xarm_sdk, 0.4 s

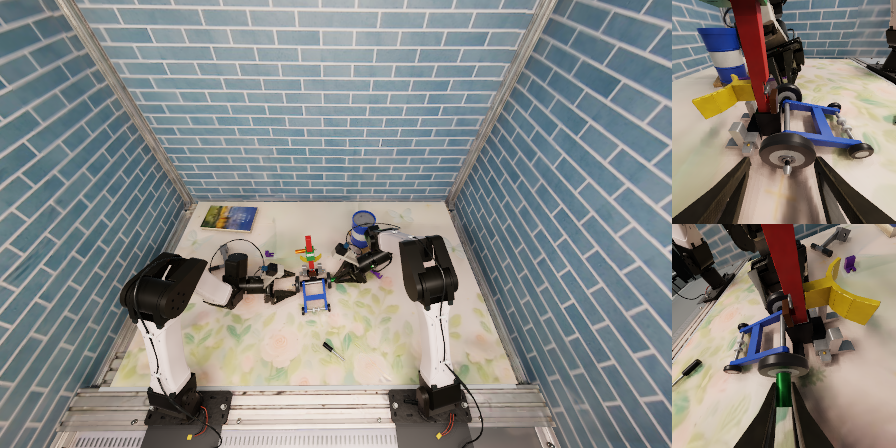R 347 -74 33, -26 84 -48, 94 12 -31, 15. L 330 77 29, 16 -95 -26, -99 -16 -1, 64. Camera -53 -58 801, 64 -1 -77, -1 -100 1
right.set_servo_cartesian([347.4, -73.7, 32.8, -147.2, -55.5, 69.0])
right.set_gripper_position(141)
left.set_servo_cartesian([329.9, 76.7, 29.2, -177.4, -75.2, -83.3])
left.set_gripper_position(602)

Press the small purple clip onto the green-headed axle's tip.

right.set_servo_cartesian([347.6, -73.7, 32.9, -147.3, -55.5, 69.2])
right.set_gripper_position(125)
left.set_servo_cartesian([328.3, 102.2, 33.0, -212.1, -69.9, -44.8])
left.set_gripper_position(599)
